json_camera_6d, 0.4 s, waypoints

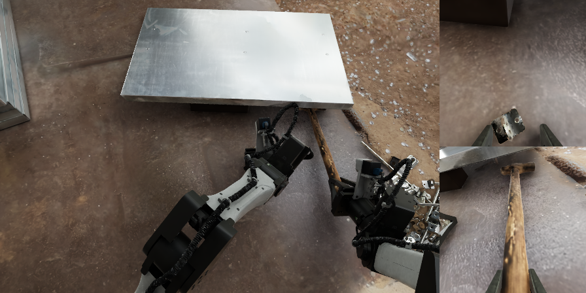R 297 89 807, -21 -53 82, 96 4 28, 26. L 107 16 880, -8 -30 95, 99 -8 5, 46. Camera 813, 0 -44 -90
{"right": {"position": [0.297, 0.089, 0.807], "rotation": [0.181, -0.847, -0.499, 0.960, 0.042, 0.278], "gripper": 0.026}, "left": {"position": [0.107, 0.016, 0.880], "rotation": [-0.064, -0.951, -0.303, 0.995, -0.084, 0.055], "gripper": 0.046}}

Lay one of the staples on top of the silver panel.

{"right": {"position": [0.296, 0.092, 0.809], "rotation": [0.186, -0.856, -0.483, 0.958, 0.049, 0.282], "gripper": 0.000}, "left": {"position": [0.101, 0.015, 0.884], "rotation": [-0.084, -0.947, -0.309, 0.992, -0.110, 0.068], "gripper": 0.036}}
